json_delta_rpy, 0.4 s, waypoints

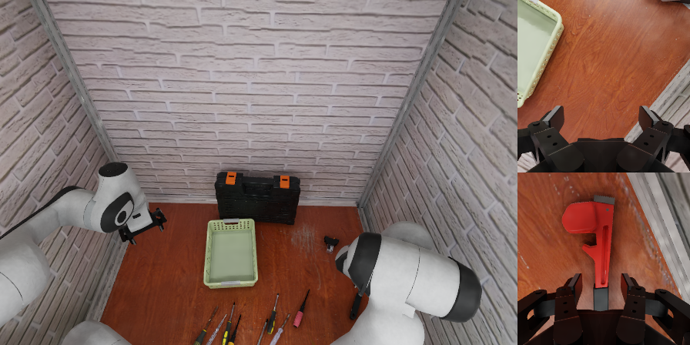R 311 -479 50, 1 1 -100, -47 -88 -1, 45. L 370 326 314, 0 0 -100, -57 82 0, 85. Camera -121 -52 1157, 69 0 -73, 2 -100 1

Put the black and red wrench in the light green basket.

{"right": {"position": {"x": 2.1, "y": -0.5, "z": -20.6}, "rotation": {"roll": -0.4, "pitch": 0.5, "yaw": -0.6}}, "left": {"position": {"x": 0.0, "y": -0.1, "z": 0.0}, "rotation": {"roll": 0.0, "pitch": 0.1, "yaw": 0.0}}}
